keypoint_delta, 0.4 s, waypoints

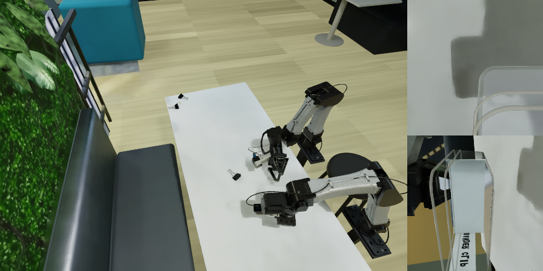R 324 867 535, -8 17 -98, 4 99 17, 79. L 295 887 363, 3 98 17, 12 -17 98, 2. Camera 979, -1 74 67, 100 1 0

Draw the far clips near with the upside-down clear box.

R483500460494501503494493499 L500500500500501495501499504
